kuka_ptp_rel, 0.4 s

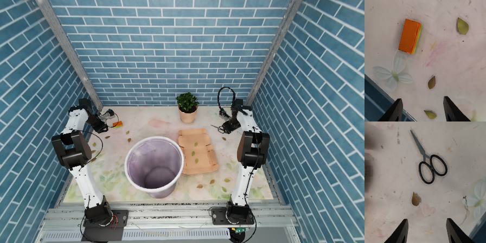R joints -8 121 105 -59 -3 -39, 466 -362 93, 25 1 -97, 50 -86 12, 49. L joints 19 126 112 -59 11 64, 483 431 97, 33 -8 -94, -71 -68 -19, 51. Camera -125 -45 883, 64 -2 -77, -1 -100 2

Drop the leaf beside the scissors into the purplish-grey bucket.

R: PTP_REL {A1 0.63, A2 8.45, A3 10.54, A4 -7.47, A5 1.46, A6 -3.77}
L: PTP_REL {A1 0.50, A2 10.30, A3 14.32, A4 -9.24, A5 -1.27, A6 5.59}
L: GRIP(50.6)
